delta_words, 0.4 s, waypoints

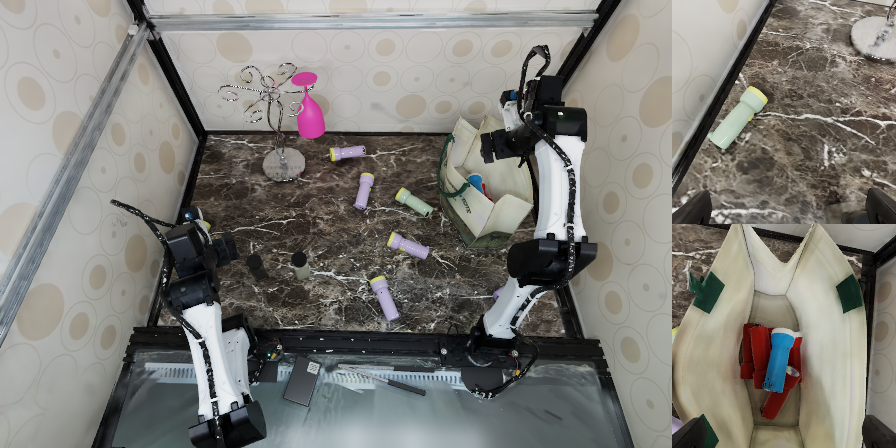R 396 682 593, 5 86 51, 99 -12 11, 94. L -322 784 392, -21 65 73, 96 0 28, 91. Camera 985, -1 87 49, 100 2 0

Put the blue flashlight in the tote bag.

done
